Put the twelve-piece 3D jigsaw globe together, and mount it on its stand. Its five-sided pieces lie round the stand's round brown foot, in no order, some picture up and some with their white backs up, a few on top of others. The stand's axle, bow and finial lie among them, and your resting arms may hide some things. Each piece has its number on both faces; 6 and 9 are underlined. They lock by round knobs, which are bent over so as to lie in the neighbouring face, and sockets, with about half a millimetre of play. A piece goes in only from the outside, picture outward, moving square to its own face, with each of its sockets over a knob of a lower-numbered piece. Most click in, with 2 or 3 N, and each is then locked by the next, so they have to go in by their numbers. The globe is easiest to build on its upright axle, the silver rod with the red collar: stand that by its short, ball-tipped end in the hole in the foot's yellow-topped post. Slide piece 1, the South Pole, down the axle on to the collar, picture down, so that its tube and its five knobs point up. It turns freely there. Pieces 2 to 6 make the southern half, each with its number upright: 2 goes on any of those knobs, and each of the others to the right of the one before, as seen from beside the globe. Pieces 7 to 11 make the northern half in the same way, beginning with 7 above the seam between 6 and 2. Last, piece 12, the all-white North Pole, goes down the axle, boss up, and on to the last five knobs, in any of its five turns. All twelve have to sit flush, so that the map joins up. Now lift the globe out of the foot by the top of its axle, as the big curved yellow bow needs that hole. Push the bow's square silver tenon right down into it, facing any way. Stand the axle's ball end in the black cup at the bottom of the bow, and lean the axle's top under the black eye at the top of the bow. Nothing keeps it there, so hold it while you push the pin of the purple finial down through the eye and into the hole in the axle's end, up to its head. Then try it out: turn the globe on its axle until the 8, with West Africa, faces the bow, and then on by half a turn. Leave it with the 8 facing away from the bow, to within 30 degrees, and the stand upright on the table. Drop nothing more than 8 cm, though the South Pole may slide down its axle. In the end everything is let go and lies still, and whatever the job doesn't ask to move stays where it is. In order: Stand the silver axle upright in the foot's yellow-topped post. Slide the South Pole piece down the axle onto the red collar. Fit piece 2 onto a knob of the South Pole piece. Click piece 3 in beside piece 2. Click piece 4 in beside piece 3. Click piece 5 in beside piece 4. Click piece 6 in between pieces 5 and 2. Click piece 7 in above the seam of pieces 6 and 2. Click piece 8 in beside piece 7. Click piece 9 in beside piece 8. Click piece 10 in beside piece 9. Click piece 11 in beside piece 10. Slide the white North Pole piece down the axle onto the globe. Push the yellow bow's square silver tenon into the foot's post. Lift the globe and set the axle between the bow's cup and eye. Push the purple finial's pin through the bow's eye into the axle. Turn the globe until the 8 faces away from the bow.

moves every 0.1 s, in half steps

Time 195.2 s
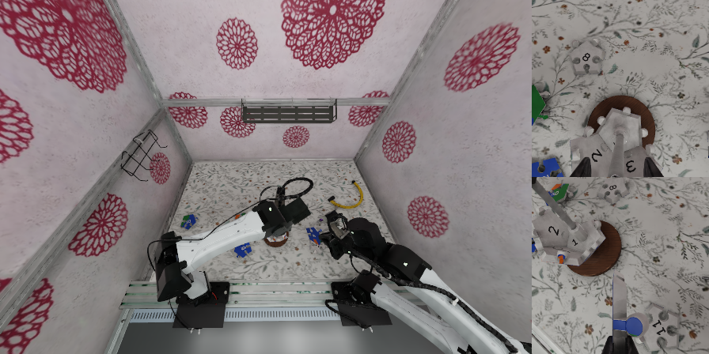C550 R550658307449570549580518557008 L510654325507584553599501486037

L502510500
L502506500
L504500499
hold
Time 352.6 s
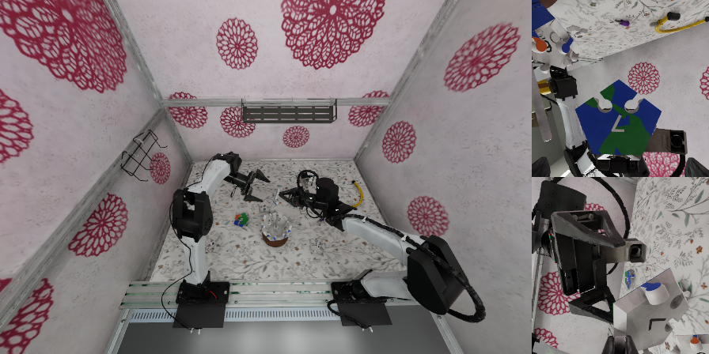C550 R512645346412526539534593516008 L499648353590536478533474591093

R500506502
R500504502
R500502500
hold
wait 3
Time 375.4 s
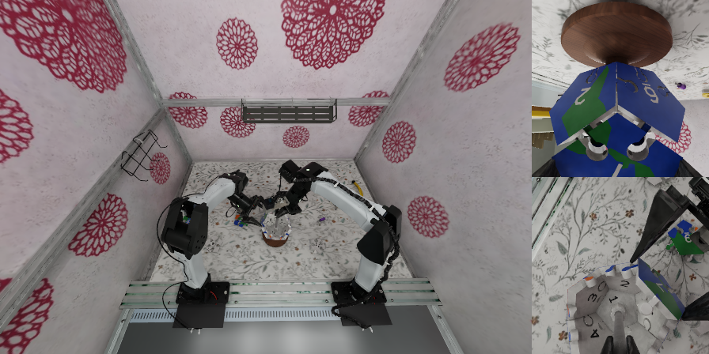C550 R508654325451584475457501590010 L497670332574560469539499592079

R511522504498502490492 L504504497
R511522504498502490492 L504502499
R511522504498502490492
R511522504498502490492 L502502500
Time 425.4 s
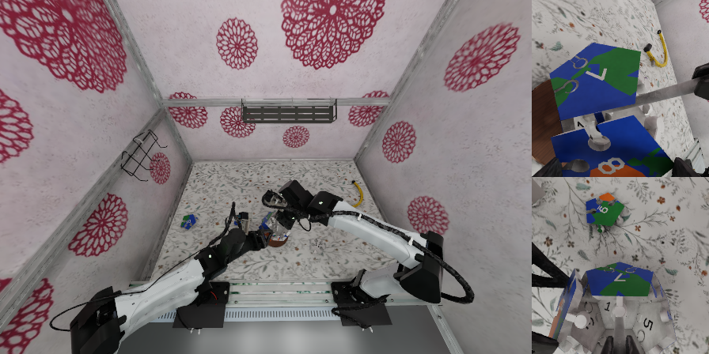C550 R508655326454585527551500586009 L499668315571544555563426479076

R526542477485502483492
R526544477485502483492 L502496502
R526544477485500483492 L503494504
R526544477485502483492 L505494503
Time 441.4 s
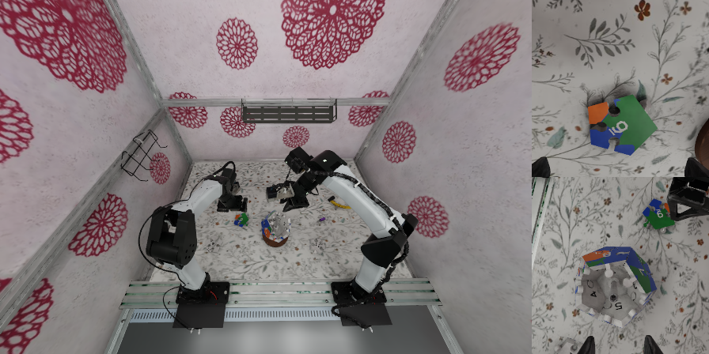C550 R514639328456589491475498597034 L464682346520598505597480490093

R497524493490472512500 L506516466481504497500
R496518491490474512500 L506516464481504497500
R497518493490476514500 L504514467481504497500
R497520494490480512500 L503510471486504499500
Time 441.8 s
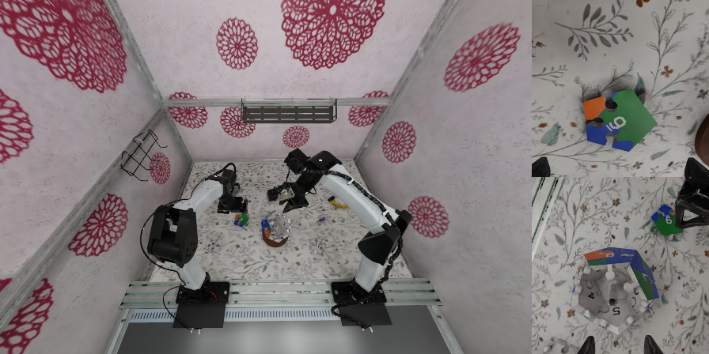C550 R514643328455588485465498594034 L464684344522598500597479490093

R497520493490480512500 L503504481492502500500
R497518494490480512500 L500500490
R497516494490482512500 L499500496
R499512492490486510500
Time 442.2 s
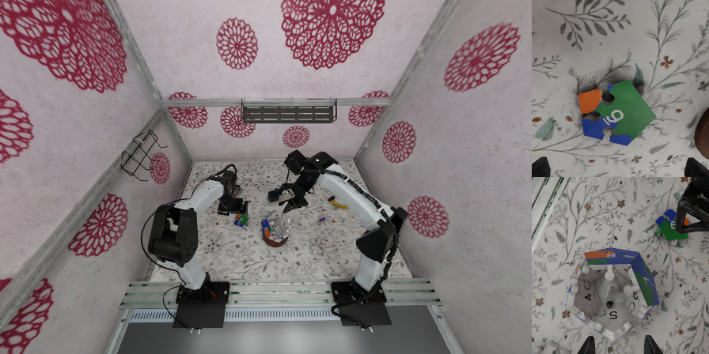C550 R513645329454587481459498591034 L465684342522598497597478489093

R500506490489490508500
R500502488489492508500
R500500488489494506500
R500500490489496506500
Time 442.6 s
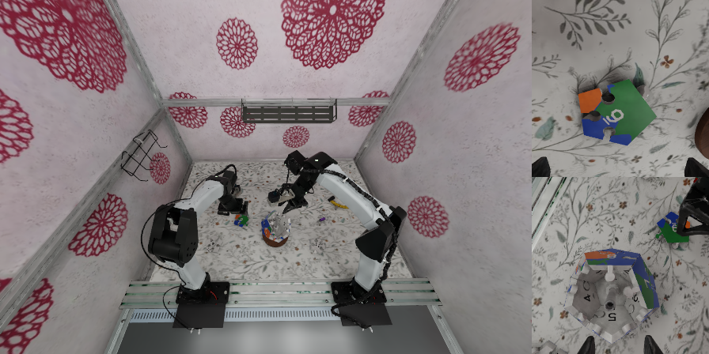C550 R513646329453586480457498590034 L465684342522598497597478489093

R500500490489496506500
R502500489491498504500
R502498489494498503500
R502500489
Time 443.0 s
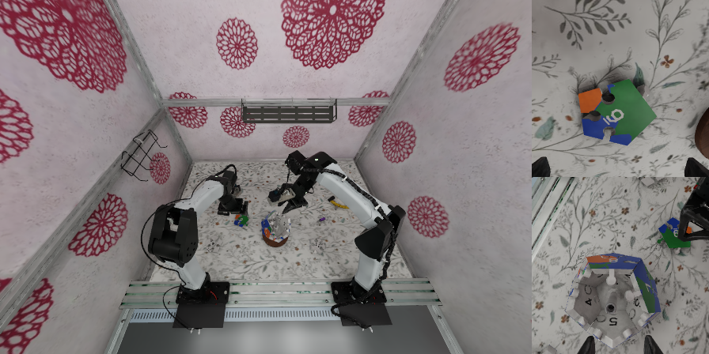C550 R513646328451584477456499590034 L465684342522598497597478489093

R503500493
R503498495
R502496498
hold
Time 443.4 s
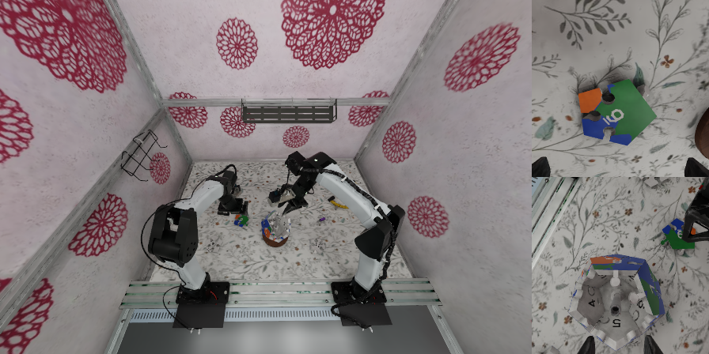C550 R513646328451584475456500590034 L465684342522598497597478489093

hold
R495508495 L504518499
R488516492 L508534500
R484518489 L511542502498498500500
R480508493507500503500 L514540510
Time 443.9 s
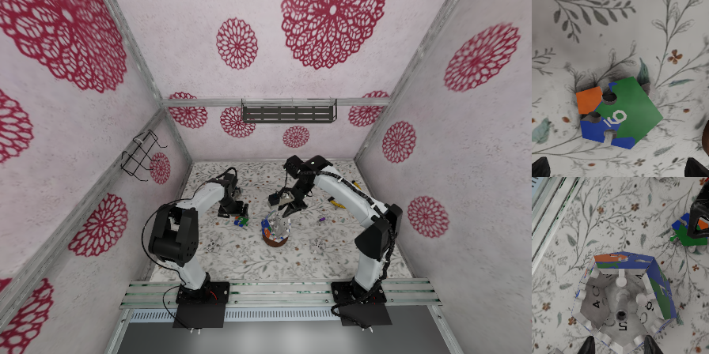C550 R513651327453584473456505590034 L465687340522598495597478489093

R481496495509500504500 L512532512
R483494497509500504500 L512530508
R485496497509502504500 L510526508
R485498495507502503500 L510524508
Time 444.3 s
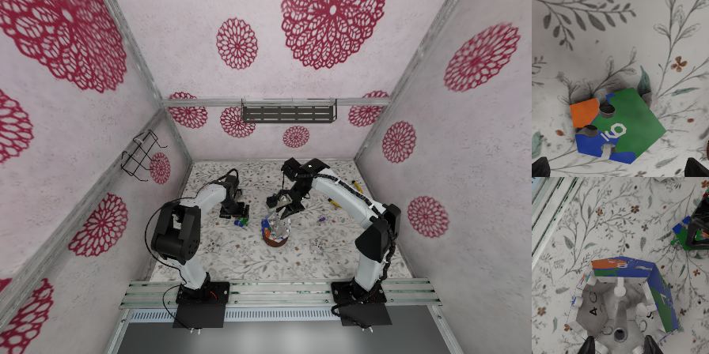C550 R511653326453584473455504589034 L466691341522598496597478489093

R485498495507502503500 L509526506
R485498497509502502500 L509526506
R485500497509502502500 L509526504
R487496498509502502500 L509522504
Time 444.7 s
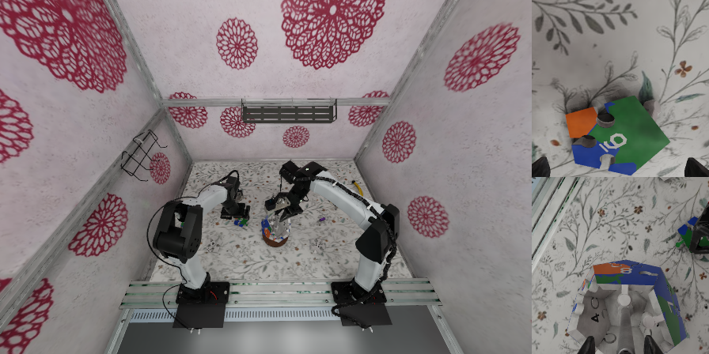C550 R510656324453584472455505589034 L466694341522598496597478489093

R490490502509502504500 L507516505
R493486503509504504500 L507512505
R494484501509504502500 L505510505
R494482501509502502500 L505510503
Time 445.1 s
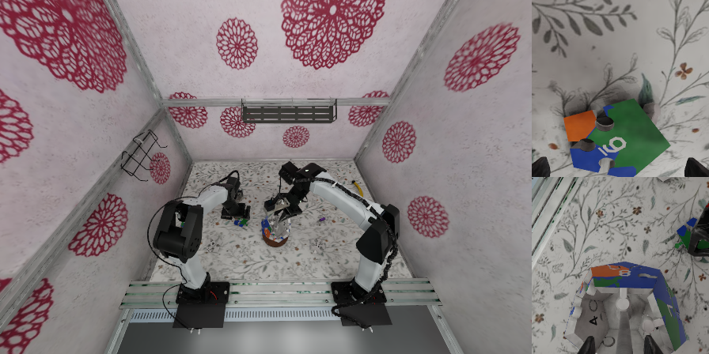C550 R509656324453584473455504589034 L467694341522598496597478489093

R496484501509502502500 L505510503
R496486503506502501500 L505508503
R499492504 L503504504
R501500504
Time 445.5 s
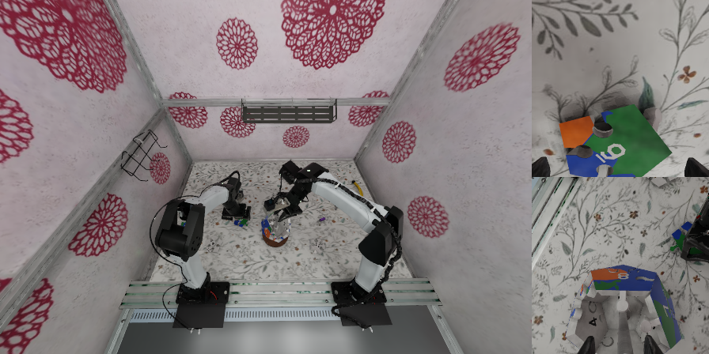C550 R509654324452584475456502590034 L467695342522598496597478490093

R499500504
hold
hold
hold
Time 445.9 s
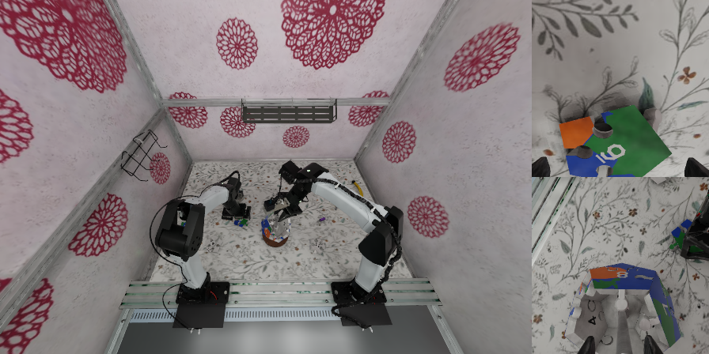C550 R509654324452584475456501590034 L467695342522598496597478490093

hold
hold
hold
R500504500
R500504500
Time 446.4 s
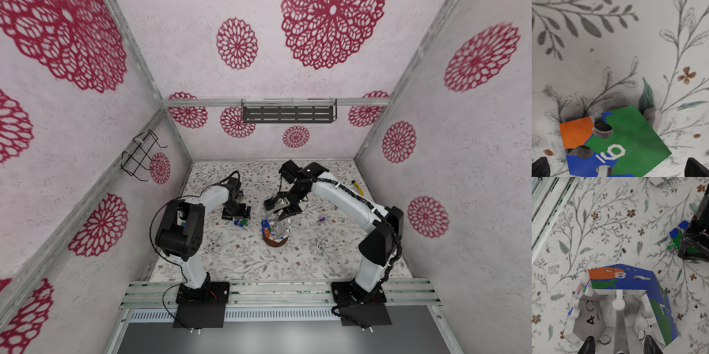C550 R509654325452584476456500590034 L467695342522598496597478490093

R500504500500500500466
R500504500500500500466
R500504500500500500487
R502504500500500500492
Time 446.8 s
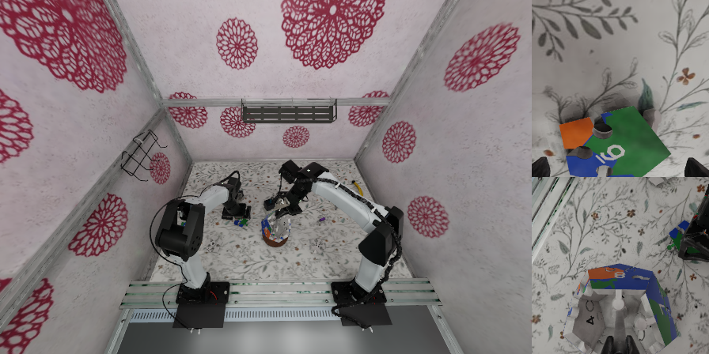C550 R509654325452584476456500590009 L467695342522598496597478490093

R502504500500500500492
R502504500500500500492
R500504500
R502504500
R502504500
R502504500
R500504500498514500492
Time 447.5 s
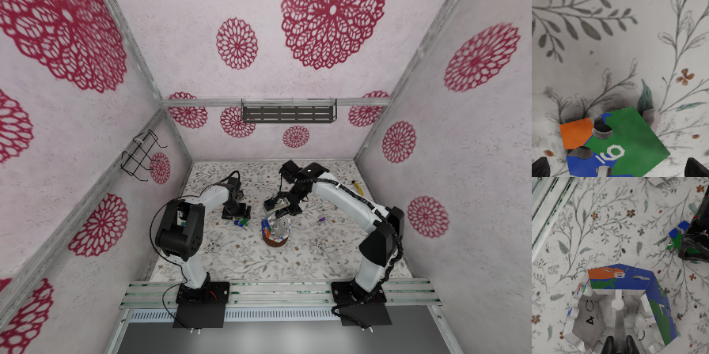C550 R509654324451584477457500590009 L467695342522598496597478490093

R500504500498530500492
R498504502498544500492
R497504505498552498492
R495504505495554497492
